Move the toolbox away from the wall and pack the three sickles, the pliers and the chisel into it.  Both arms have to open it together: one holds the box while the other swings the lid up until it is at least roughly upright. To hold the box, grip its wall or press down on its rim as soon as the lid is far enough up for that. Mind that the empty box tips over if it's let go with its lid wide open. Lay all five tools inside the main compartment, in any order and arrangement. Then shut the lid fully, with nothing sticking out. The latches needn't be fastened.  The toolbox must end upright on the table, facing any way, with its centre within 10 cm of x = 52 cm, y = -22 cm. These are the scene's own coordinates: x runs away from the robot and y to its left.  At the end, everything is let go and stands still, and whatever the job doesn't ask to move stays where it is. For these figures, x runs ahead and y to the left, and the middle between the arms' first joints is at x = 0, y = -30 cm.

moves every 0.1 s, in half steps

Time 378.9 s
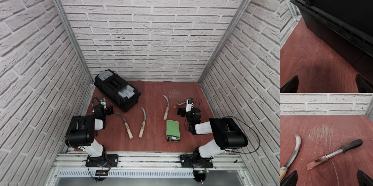C551 R595699375502538593600499498095 L433703377491545589599499511094

R484496498490504501463 L485478488493496493500
R469492495478508502463 L471454475486490485500
R464486498474510503480 L465438471484488482500
R464482498468518505500 L461428472481488474500
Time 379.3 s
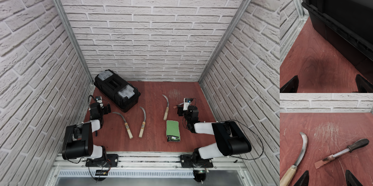C551 R589696376501544590600500499059 L428694374488547587599495516094

R465502488458522504500 L464450462470488467500
R478518480460520504500 L478484460469492469500
R477520474458522502500 L493478469468490465500
R473518469454526503500 L502464476468488459500
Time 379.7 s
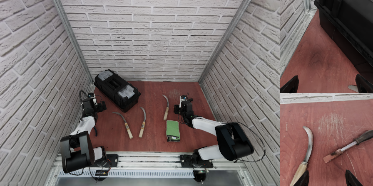C551 R582697375504559580600502493059 L422687371490559580596484524094

R455508472452526505500 L503436494469484457500
R447510471450526505500 L504418504473480455500
R476526466458524502500 L514454497476484462500
R479536456456524501500 L522474498472484461500
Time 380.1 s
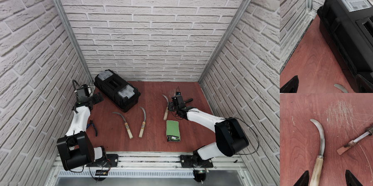C551 R571695375506573568599505486059 L421672375493566575590471533094

R475534454456524501500 L528476503470484459500
R472520467464520500500 L523468512476486464500
R462516468464520502500 L533456525480484464500
R462520462458522502500 L543462530478482460500
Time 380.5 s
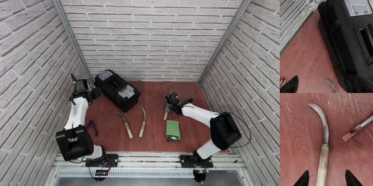C551 R564698372509584553597504478059 L422666379499573568581461544094

R468520467464518502500 L539474526480486466500
R485516469474514501500 L544486534480484466500
R505512469484510498500 L546498535478482466500
R508506477490506497500 L549498545481482468500
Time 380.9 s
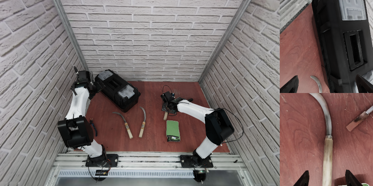C551 R561700370511589544596502472059 L427662387505578563571453553094

R505502487494504497500 L545502542483484472500
R503500490494502499500 L537506530485486475500
R501500492 L531504525488490481500
R501500492 L529504523490492483500
